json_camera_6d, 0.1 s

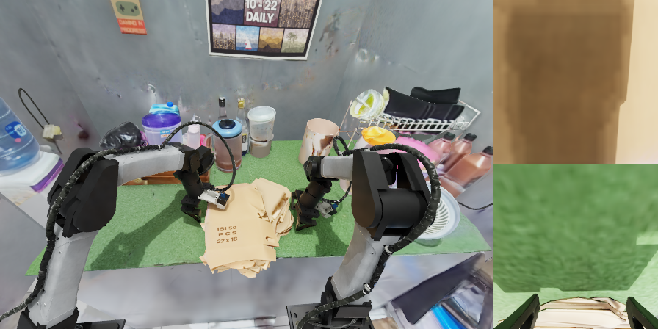R 177 190 713, -27 74 61, 2 64 -77, 85. L -151 163 706, 17 80 57, -32 60 -73, 80. Camera 637, 4 -74 -67
{"right": {"position": [0.177, 0.190, 0.713], "rotation": [0.961, 0.198, 0.192, 0.022, 0.638, -0.769], "gripper": 0.085}, "left": {"position": [-0.151, 0.163, 0.706], "rotation": [0.931, 0.057, -0.361, -0.321, 0.597, -0.735], "gripper": 0.080}}

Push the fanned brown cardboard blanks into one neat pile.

{"right": {"position": [0.146, 0.171, 0.722], "rotation": [0.946, 0.221, 0.238, 0.023, 0.686, -0.727], "gripper": 0.084}, "left": {"position": [-0.107, 0.158, 0.711], "rotation": [0.923, 0.036, -0.383, -0.321, 0.620, -0.716], "gripper": 0.080}}
